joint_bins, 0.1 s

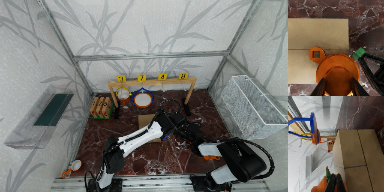R joints 22 90 19 60 -28 84, 323 -96 122, 64 75 -18, -12 -14 -98, 0. L joints -60 116 111 -71 -26 -62, 279 -42 171, 48 3 -88, 8 -100 1, 42. Camera -54 50 869, 65 1 -76, -2 -100 -3

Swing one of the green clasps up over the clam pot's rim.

130 124 128 124 131 128 0 128 128 128 128 128 128 0
